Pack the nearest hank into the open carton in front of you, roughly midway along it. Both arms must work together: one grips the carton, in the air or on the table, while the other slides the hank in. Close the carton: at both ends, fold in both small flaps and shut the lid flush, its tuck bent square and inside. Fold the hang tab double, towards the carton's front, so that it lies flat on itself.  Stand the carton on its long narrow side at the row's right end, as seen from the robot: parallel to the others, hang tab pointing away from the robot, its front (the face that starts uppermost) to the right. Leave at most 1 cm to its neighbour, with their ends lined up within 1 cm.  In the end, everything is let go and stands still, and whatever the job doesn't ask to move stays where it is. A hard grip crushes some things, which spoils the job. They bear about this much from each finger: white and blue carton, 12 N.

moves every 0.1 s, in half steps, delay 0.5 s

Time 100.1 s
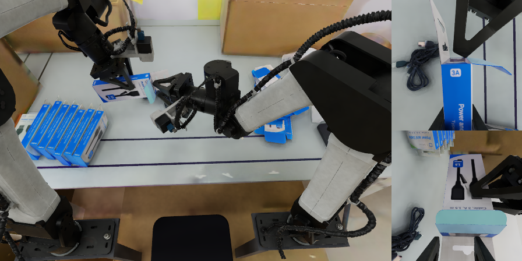C557 R479606350412521543481402509038 L462601353542591498504496400022

R467466503518560506495
R464470526516566508500
R464472554515564509500
R468460566514560512500
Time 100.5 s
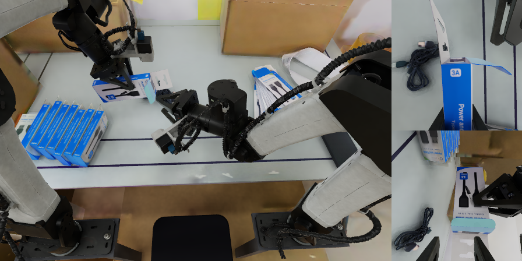C557 R479604335416521551479402507036 L462601353542591498504496400022

R483454569514546514500
R492456565510530513500
R506462549507518512500
R513462538506510511500
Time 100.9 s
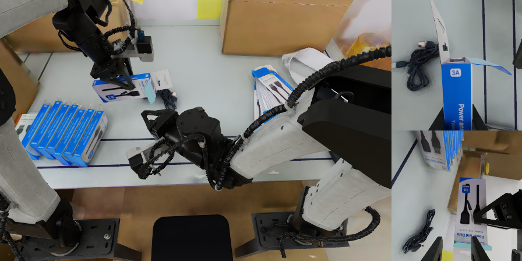C557 R470607331430521568476403505032 L462601352543590498504496400022

R525462531506508511500
R531462524505506509500
R525462516505504509500
R524458511506502511500
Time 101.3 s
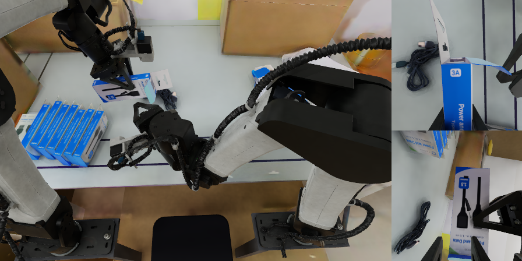C557 R468606338441517579479402505032 L462601353543590498504496400022

R521450511507502512500
R524450511507500512500
R521448511507500512500
R520448515507500512500
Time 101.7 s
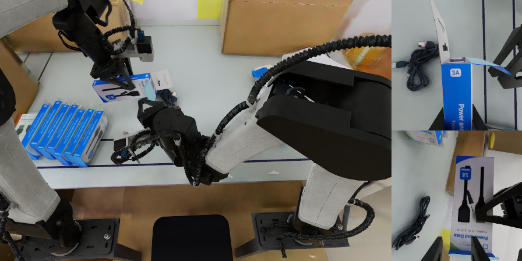C557 R471607340444518581478403506032 L462601353543590498504496400022

R519448518507500512500
R522450521507502512500
R521450519507502512500
R514450517509502511500 L499500496
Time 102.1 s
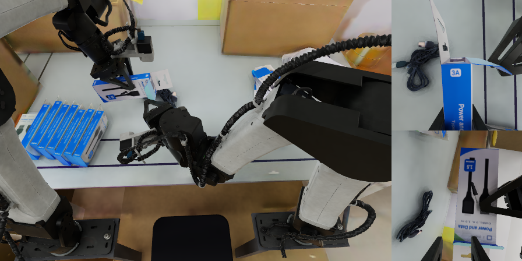C557 R474607340444518581478403506031 L462601353543590498504496400022

R510452515509502511500 L498500494
R510452515509502511500 L499500493
R510452515509502511500 L498500494
R508452514509502511500 L498500494
